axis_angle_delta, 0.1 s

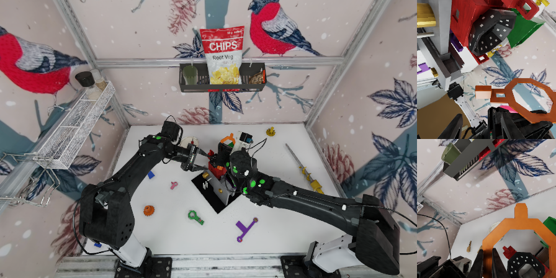R 366 8 268, 94 30 -19, 13 -79 -60, 11. L 325 70 213, -2 -88 -48, 75 -33 57, 43. Camera -51 62 798, 65 0 -76, -1 -100 -1

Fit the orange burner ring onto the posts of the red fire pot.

right position: -0.2 0.8 0.8; rotation: 0.73 -0.56 0.38 2.7; gripper: 0.0
left position: -0.1 0.0 0.3; rotation: -0.93 -0.22 -0.28 0.5; gripper: 4.4
